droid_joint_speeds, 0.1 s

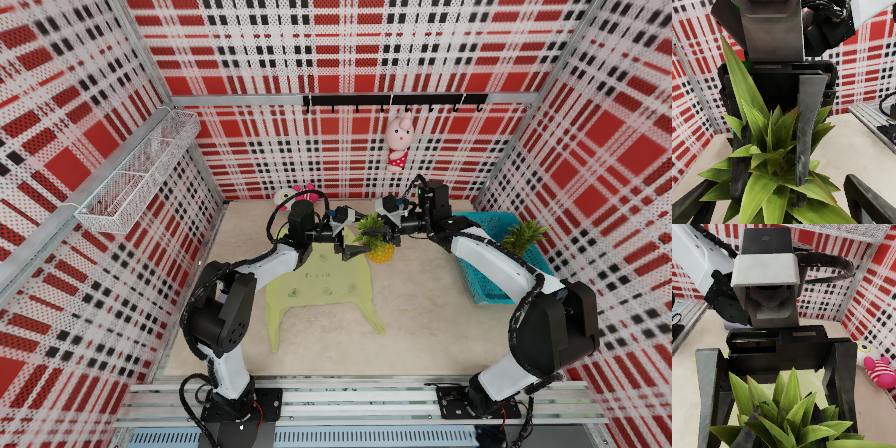R joints 19 97 80 -13 -62 -37, 364 -21 283, 9 97 -23, 99 -5 16, 28. L joints -24 107 69 36 68 12, 362 -26 259, -3 -100 -1, -98 3 -17, 95. Camera -53 57 795, 64 0 -77, -1 -100 -1

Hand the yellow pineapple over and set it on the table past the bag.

[0.00, 0.00, 0.00, 0.00, 0.00, 0.00, 1.00, -0.07, 0.04, 0.07, -0.05, -0.09, 0.02, 0.00]
